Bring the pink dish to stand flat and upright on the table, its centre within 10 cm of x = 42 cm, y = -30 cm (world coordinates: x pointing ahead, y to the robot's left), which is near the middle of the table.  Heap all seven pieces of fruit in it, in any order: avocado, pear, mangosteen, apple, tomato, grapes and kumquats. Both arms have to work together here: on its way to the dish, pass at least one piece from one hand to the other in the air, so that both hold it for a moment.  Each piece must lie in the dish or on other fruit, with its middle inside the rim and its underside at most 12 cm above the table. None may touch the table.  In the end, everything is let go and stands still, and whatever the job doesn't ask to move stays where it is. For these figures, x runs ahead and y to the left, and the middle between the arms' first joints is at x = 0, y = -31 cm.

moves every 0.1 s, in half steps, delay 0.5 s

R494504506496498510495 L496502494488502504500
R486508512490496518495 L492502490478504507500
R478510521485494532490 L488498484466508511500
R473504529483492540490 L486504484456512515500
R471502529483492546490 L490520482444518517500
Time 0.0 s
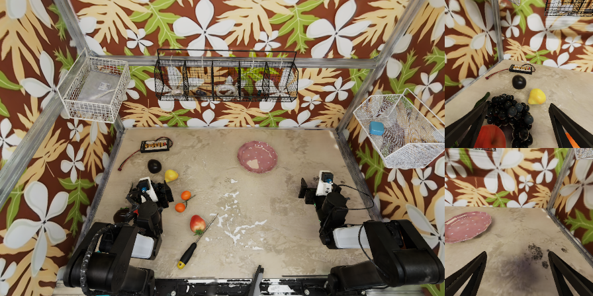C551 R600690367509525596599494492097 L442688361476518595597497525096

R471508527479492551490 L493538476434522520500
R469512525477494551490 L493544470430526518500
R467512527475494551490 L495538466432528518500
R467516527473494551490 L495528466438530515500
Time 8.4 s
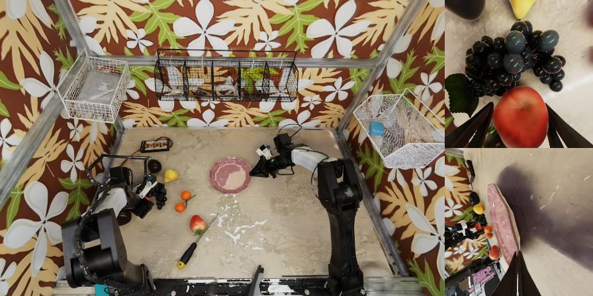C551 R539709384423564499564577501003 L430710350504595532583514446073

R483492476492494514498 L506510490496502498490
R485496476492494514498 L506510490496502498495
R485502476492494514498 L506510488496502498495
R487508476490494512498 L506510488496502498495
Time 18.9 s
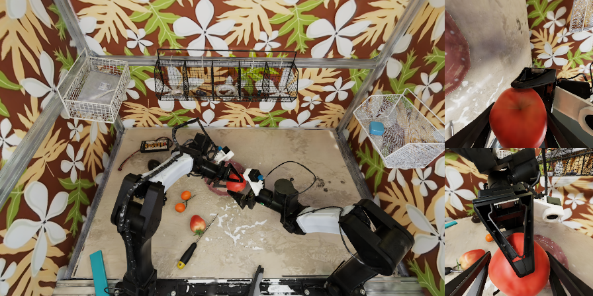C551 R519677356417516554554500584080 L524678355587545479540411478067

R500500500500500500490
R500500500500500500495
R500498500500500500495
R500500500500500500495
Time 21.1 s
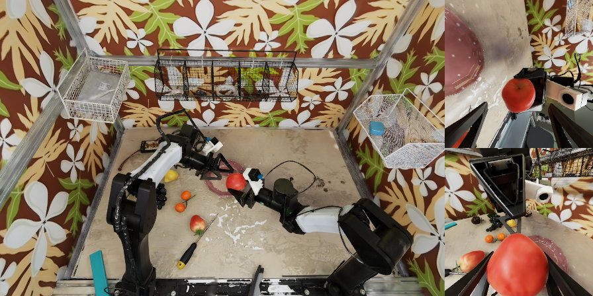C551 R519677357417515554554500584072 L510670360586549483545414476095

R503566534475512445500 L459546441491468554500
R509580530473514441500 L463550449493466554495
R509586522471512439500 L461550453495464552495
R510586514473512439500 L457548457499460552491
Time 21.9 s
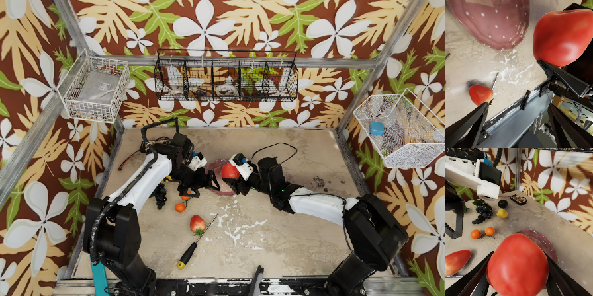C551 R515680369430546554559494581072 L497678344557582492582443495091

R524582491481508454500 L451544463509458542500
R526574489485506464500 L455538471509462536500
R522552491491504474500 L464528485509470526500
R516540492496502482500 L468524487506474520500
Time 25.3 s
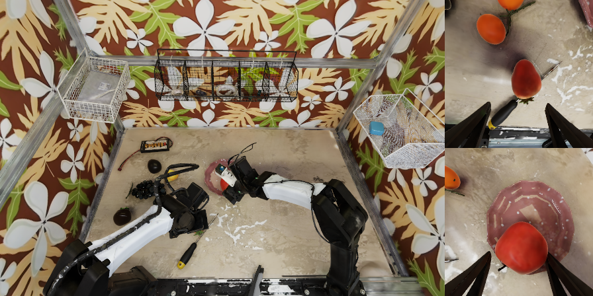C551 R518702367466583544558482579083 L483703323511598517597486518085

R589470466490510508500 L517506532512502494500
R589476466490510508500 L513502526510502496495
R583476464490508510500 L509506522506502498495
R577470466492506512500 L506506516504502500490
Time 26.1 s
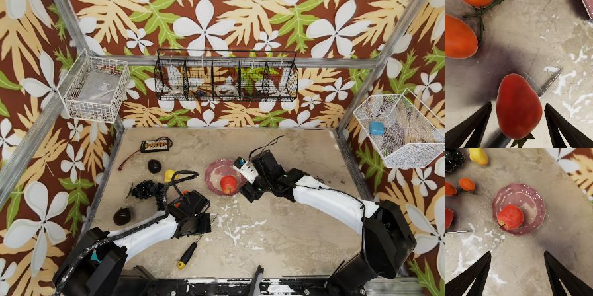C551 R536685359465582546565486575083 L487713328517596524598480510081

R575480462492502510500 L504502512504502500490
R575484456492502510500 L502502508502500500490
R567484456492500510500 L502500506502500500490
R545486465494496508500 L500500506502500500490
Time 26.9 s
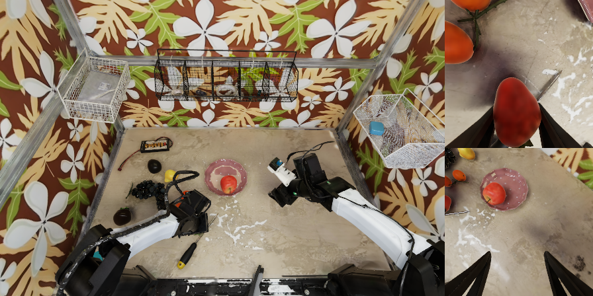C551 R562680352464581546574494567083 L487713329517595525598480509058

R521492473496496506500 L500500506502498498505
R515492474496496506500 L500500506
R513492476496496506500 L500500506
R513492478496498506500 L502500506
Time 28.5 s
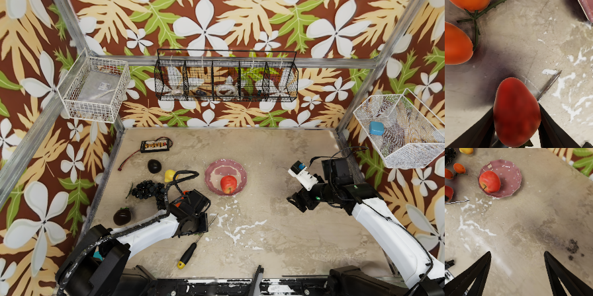C551 R574678347462581544574499568083 L487713329517595524598480508057

L502500506
L502500506
L502500506
L500480502
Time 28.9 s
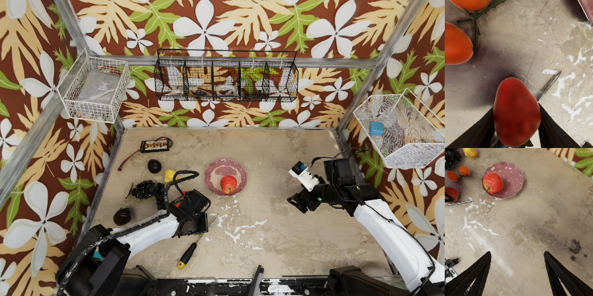C551 R573677346460581543573501568083 L487713329517595524598480508057

L498460500
L496426504500508502500
L496394508500518502500
L507400530498532502500
L511426536492544504500
L513460538486552508500
L519478538486558508500
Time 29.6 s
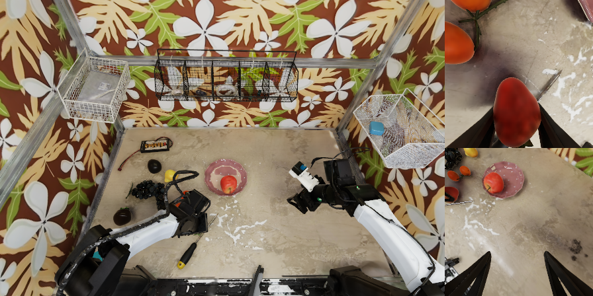C551 R573677346460581542573501568083 L486711329517596524598481508057

L523480539488562504500
L527474541490562502500
L527472543492562498500
L527472541492564498500
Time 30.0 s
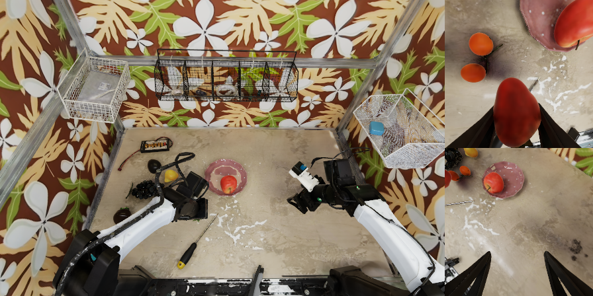C551 R573677346460581542573501568083 L488698341518596523598484491057

L527472539492562496500
L527472539492562496500
L527472537492562494500
L527472535490562492500
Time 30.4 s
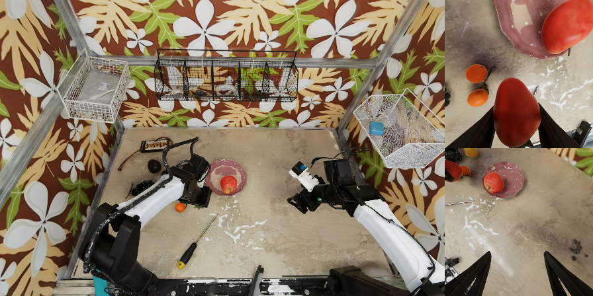C551 R573677346460581542573501568083 L490697350519597516594486468057

L527476535490562492500
L527480535490562490500
L527498531488560490500
L525516525488560488500
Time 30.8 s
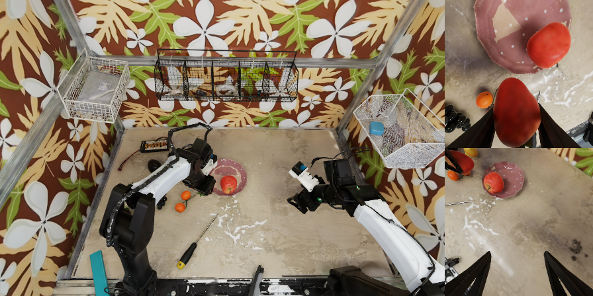C551 R573677346460581542573501568083 L494695362522597509581487443057

L520534506488552488500
L516540486488542488500
L513532478490532488500
L516510480492522488500
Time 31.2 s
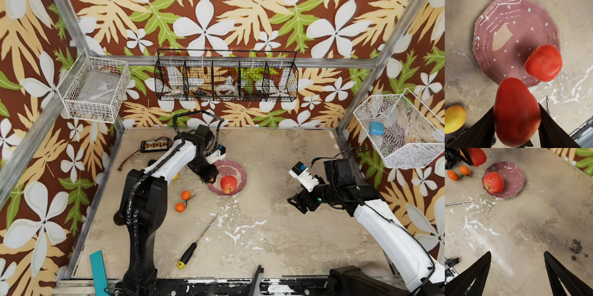C551 R573677346460581542573501568083 L497695374525597502562486423057

L516510482494512490500
L514514480492506492500
L512518480490504492500
L512518480490502492500
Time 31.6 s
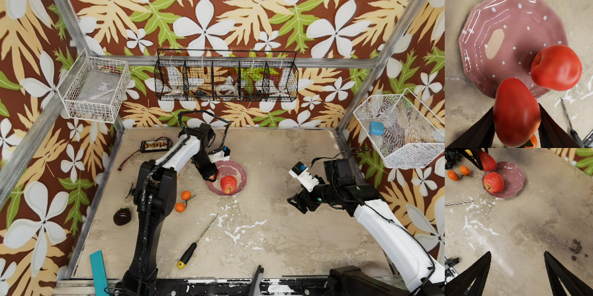C551 R573677346460581542573501568083 L498704377526596494543483411057

L514514480490502492500
L511514478490500492500
L512512480490500492500
L511514478490500492500
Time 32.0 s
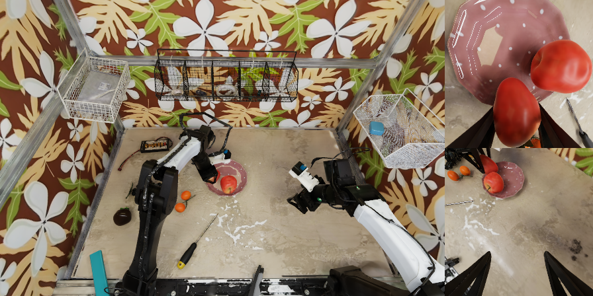C551 R573677346460581542573501568083 L498706377526596494540483410057

L512510480490500492500
L509508478490500494500
L507506476488500496500
L505506476488500496514
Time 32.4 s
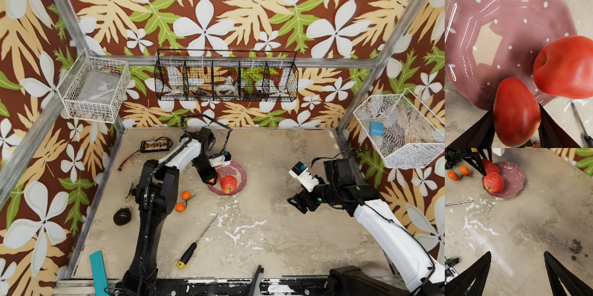C551 R573677346460581542573501568083 L498709377527596494539483410057

L505506476488500496512
L505506476488500496507
L507502478490500496500
L506498482490500496500
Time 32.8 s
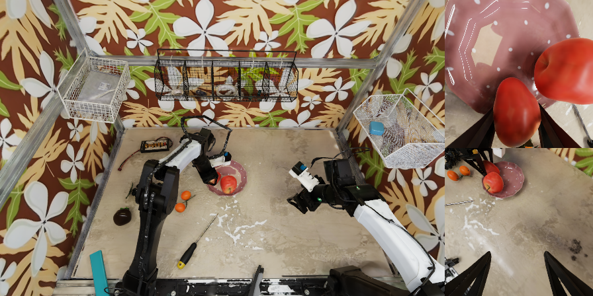C551 R573677346460581543573501568083 L499710378528596494539483409057

L504498484492500498500
L504498490
L502498494
hold
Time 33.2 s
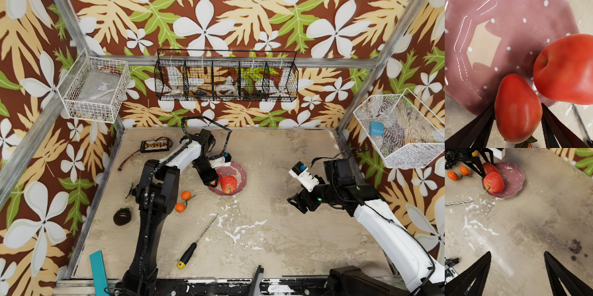C551 R573677346460581543573501568083 L499711377529595493539481410068

hold
hold
hold
L496478506
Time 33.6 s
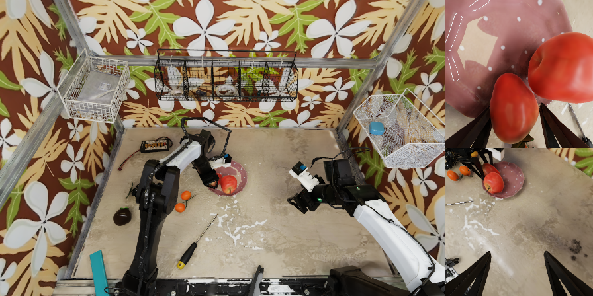C551 R573677346460581543573501568083 L499711375530595490538478410068

L492456510
L486416516
L479386523504496502500
L458390511506490504523
L442410491502484508523
L425444466500480512512
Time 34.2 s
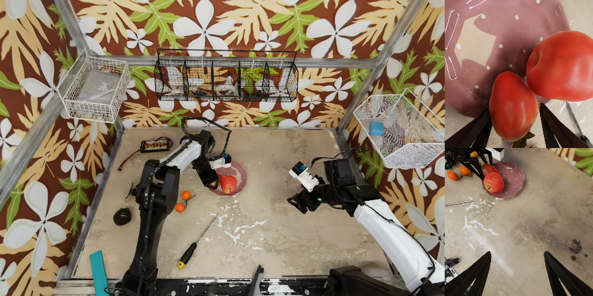C551 R573677346460581543573501568083 L499709374529595488539476411068

L417448462506476512500
L413454460512474514500
L415460474520472512500
L418470480522472513500
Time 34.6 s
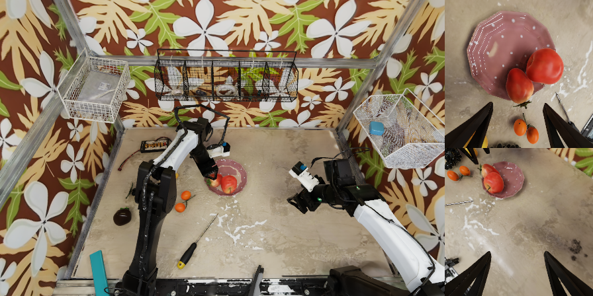C551 R573677346460581543573501568083 L496696378530595490542478412090

L418478484524470513500
L418480486524470513500
L418480486526468513500
L416478486526468513500
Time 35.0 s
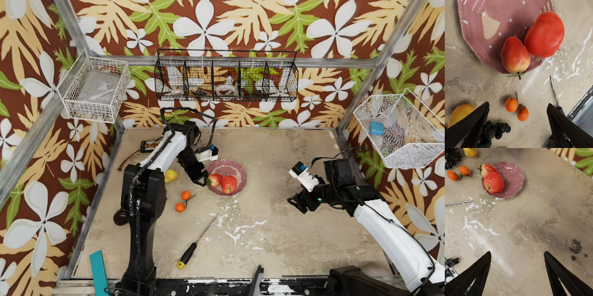C551 R573677346460581543573501568083 L483693368525596488554476419090

L416480486526468513500
L416482486526468513500
L416484484526466515500
L416484482526466515500
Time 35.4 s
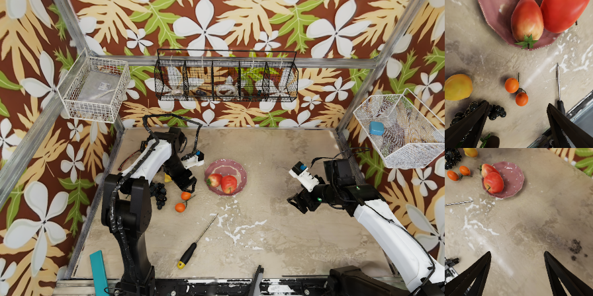C551 R573677346460581543573501568083 L471693360521598494566481428090

L414484482526466515500
L414484484526468513500
L412486482524468513500
L414488482524470513500
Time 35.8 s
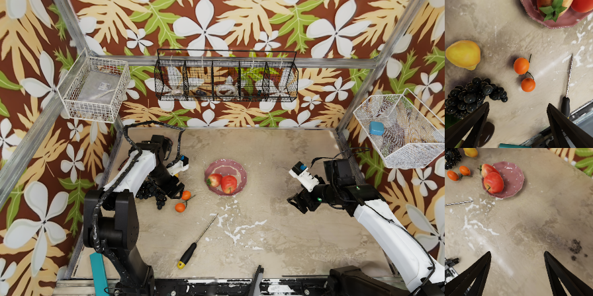C551 R573677346460581543573501568083 L459693353517599502578488439090

L414488480524470513500
L413488478524472513500
L411488478524472513500
L411488478524476513500
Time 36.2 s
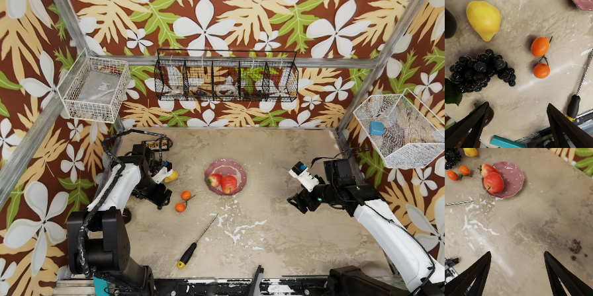C551 R573677346460581543573501568083 L446693347512599510588494453090

L418490482524480513500
L438488493520488514500
L450486499520494512500
L454486501518496512500
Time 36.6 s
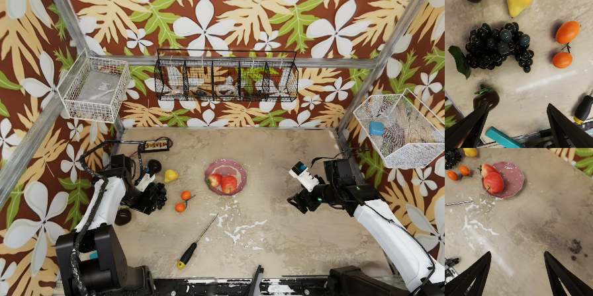C551 R573677346460581543573501568083 L433694339507598517596498472090

L454488497518496512500
L458486499518496512500
L466486505516500510500
L470484509516500510500
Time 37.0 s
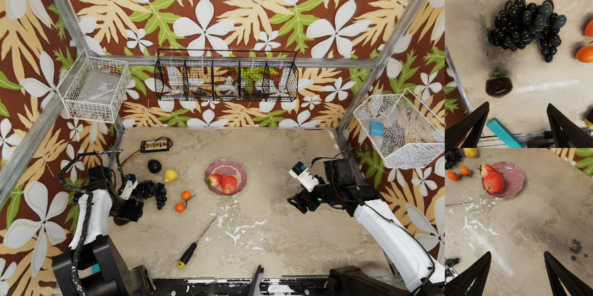C551 R573677346460581543573501568083 L425695335503598521598501481090

L472486509516500510500
L474486507514500510500
L474486505514500512500
L474484507514500512500
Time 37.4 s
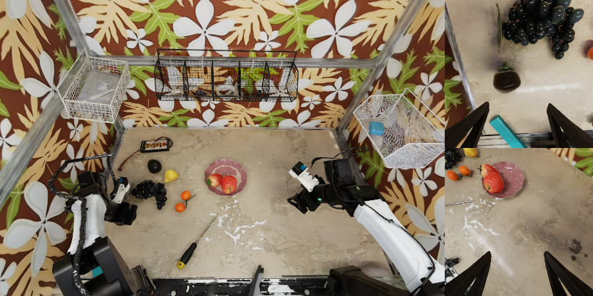C551 R573677346460581543573501568083 L419695332501597523599502486090

L478486509514502512500
L482486510512502510500
L484486512512502510500
L486484514512502510500
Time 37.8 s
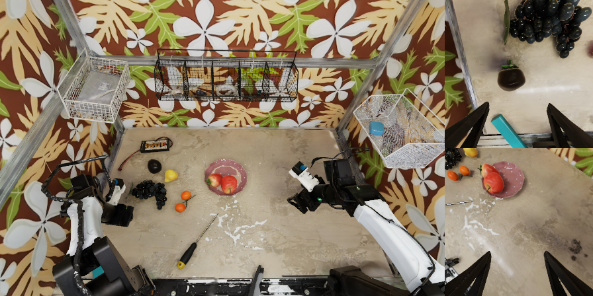C551 R573677346460581543573501568083 L417695331501597525599502488090

L486484512512502510500
L486486514512502512500
L488488512510502510500
L490492508506502506500
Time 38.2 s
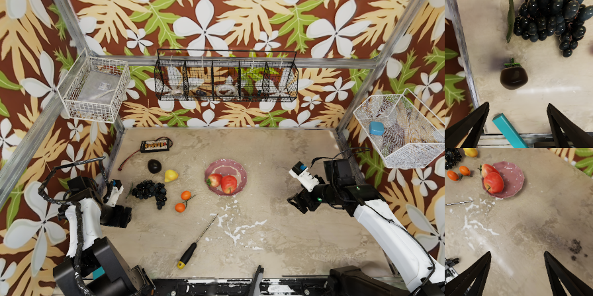C551 R573677346460581543573501568083 L416695330501597526599502488090

L494496504
L496498502
hold
hold
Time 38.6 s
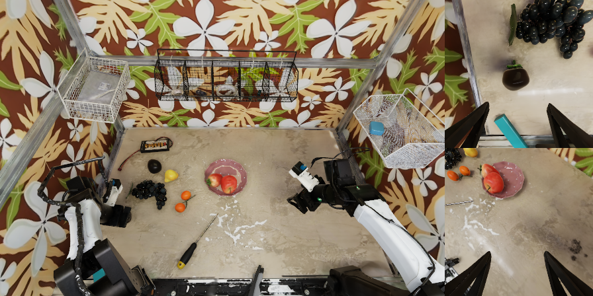C551 R573677346460581543573501568083 L415694331498596529599505488090

hold
L498516506
L496534512500496500500
L494558518
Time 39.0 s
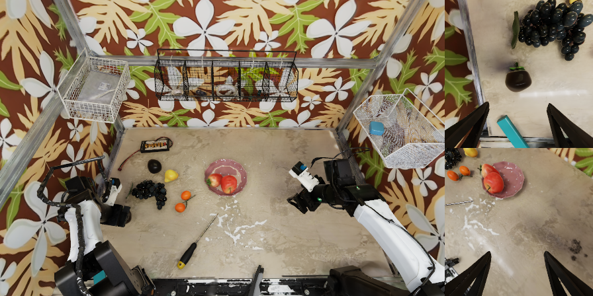C551 R573677346460581543573501568083 L414693332497595531599507487090

L494572520498494498500
L494556520498494500500
L493544524502494502500
L493538522502494502500
L494542518
L496540514
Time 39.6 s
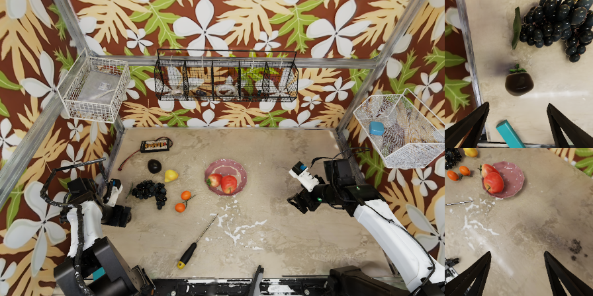C551 R573677346460581543573501568083 L414700333498595530599506488090

L498530510
L498524508
L500526506
L502528504
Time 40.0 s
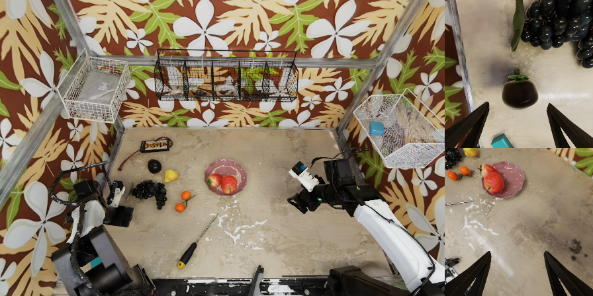C551 R573677346460581543573501568083 L413706336498595531599506489090

L502530502
L502524500
L502518500
L502514498
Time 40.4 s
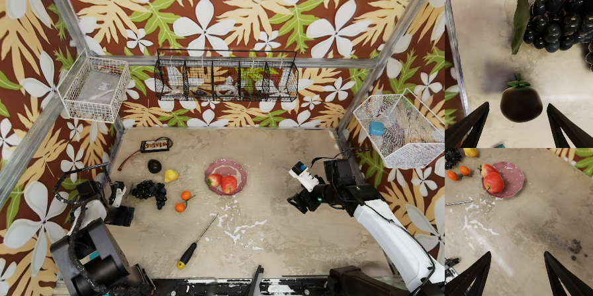C551 R573677346460581543573501568083 L412709338497595532599507489090

L504516498496498500495
L504520498494498500495
L504520496494498500490
L504518496494496500490
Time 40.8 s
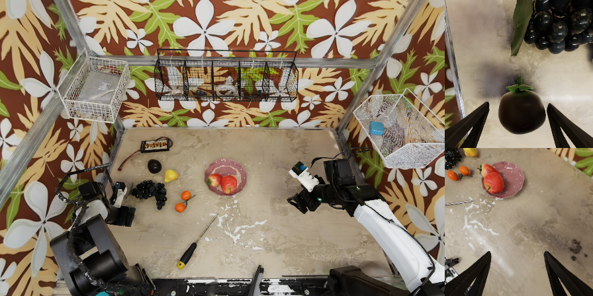C551 R573677346460581543573501568083 L412711339497595532599507490090

L504514494496496500490
L504514494496496498490
L504512494494496498490
L504510496496496498490
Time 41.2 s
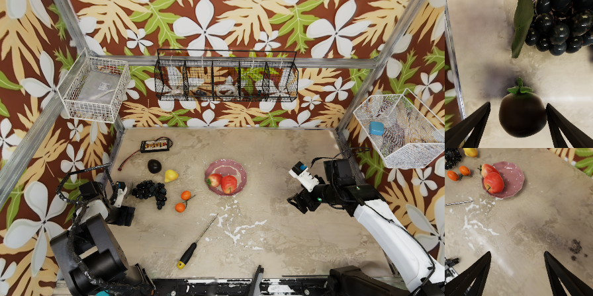C551 R573677346460581543573501568083 L412712339497594533599507489083

L504510496496498500490
L504510496496498500490
L504510496496500498490
L502508496496500498490
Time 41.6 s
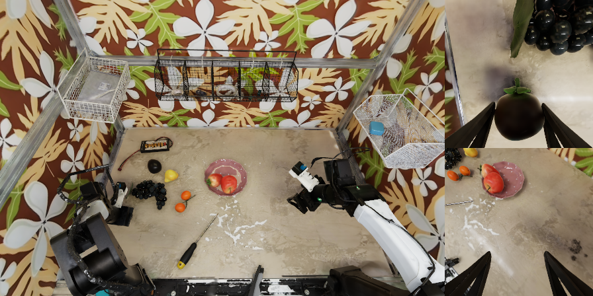C551 R573677346460581543573501568083 L412712339496595532599507490068

L504508496496500498495
L504508496496500498495
L504488492496500498495
L504466488498500498505
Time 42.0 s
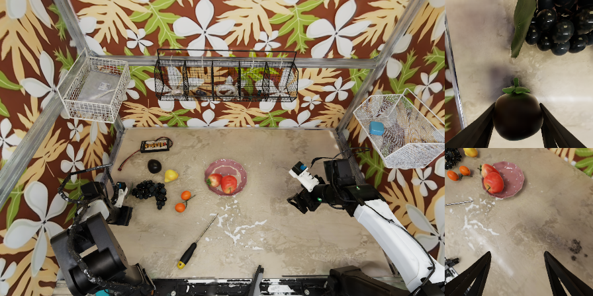C551 R573677346460581543573501568083 L412712339496595532599508491064

L508426484
L512388482
L524380503502502502500
L542398513502504500500
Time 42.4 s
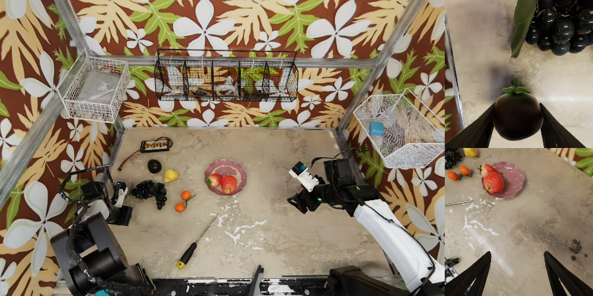C551 R573677346460581543573501568083 L412712339496595532599508491063

L566442518496504496500
L573468522494502496500
L569474534
L563472545500496500500
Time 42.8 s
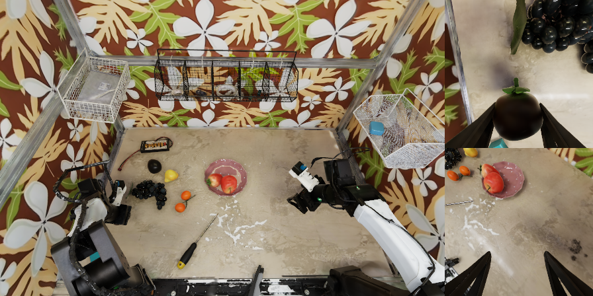C551 R573677346460581543573501568083 L413701338495595532599509491063

L559472551502496502500
L557476553
L559478551502496502500
L557476553504496502500
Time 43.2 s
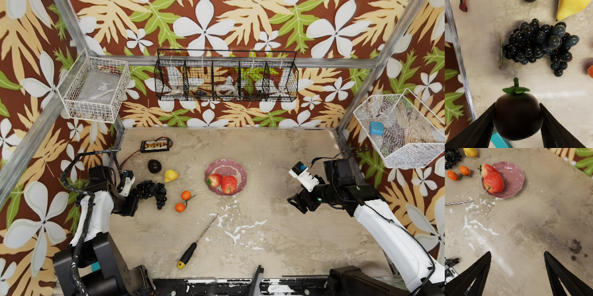C551 R573677346460581543573501568083 L426696342499596530599506484063

L557476555504496502500
L559474557506496502500
L559474557506496500500
L561474557506496500500
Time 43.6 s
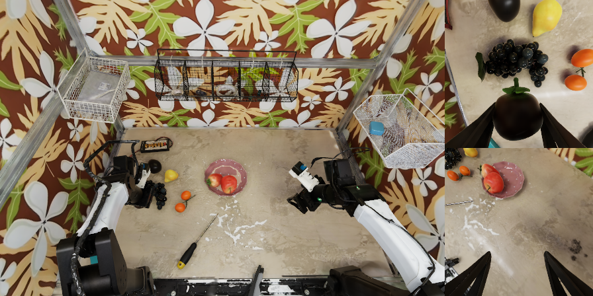C551 R573677346460581543573501568083 L437695350499596528598506481063

L561474557506498500500
L561476557
L561476555504498502500
L561476555502498502500
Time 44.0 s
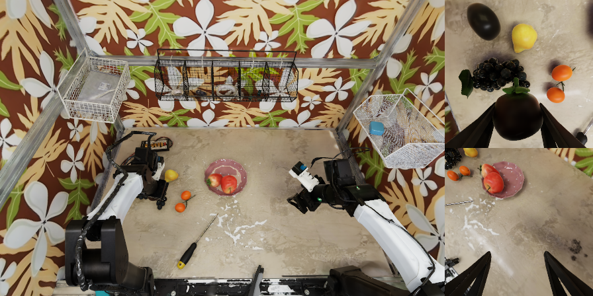C551 R573677346460581543573501568083 L449695357500596528598506479063

L561476553502500502500
L561476553
L561478549502500502500
L563480549
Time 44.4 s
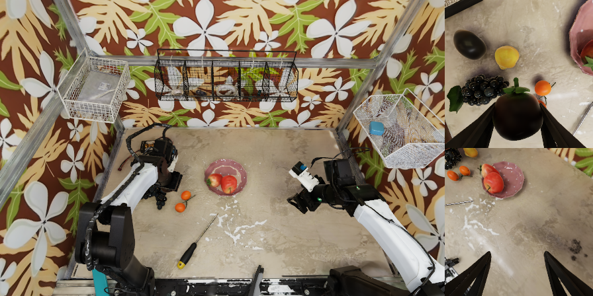C551 R573677346460581543573501568083 L462694367501596529597506477063

L563480549502500502500
L561480549502500502500
L561478549502502502500
L559478547
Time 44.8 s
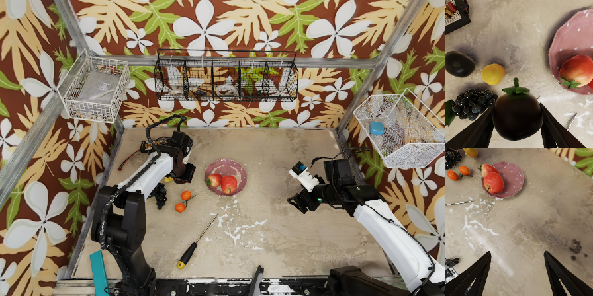C551 R573677346460581543573501568083 L472693375501595530597506475063

L561482545
L561486543500500504500
L555506539498502504500
L547524533
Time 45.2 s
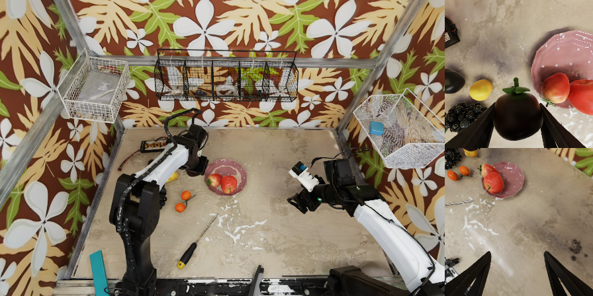C551 R573677346460581543573501568083 L484692383502595530596506473063

L527542521
L512546514500500504500
L504536512
L502530512
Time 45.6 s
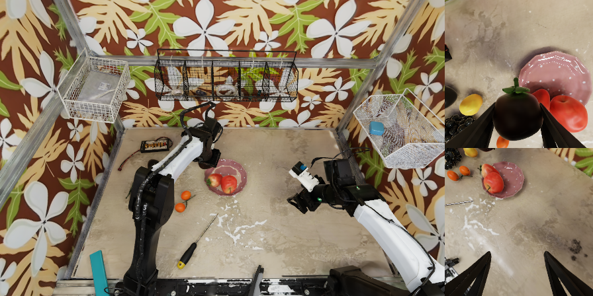C551 R573677346460581543573501568083 L498693392503595531595506470063

L502528512
L500526510
L500524510
L498520508
